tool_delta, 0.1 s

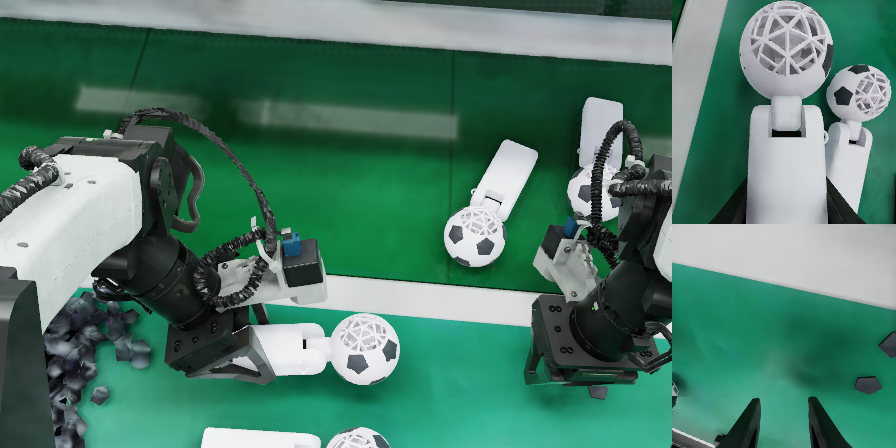R 201 663 239, -25 97 -8, 97 25 6, 34. L -68 636 250, 55 82 -19, 7 -27 -96, 44. Camera 709, 0 85 52, 100 0 0

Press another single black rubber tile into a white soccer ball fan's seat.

R500549497475504497501 L509500490513501516456
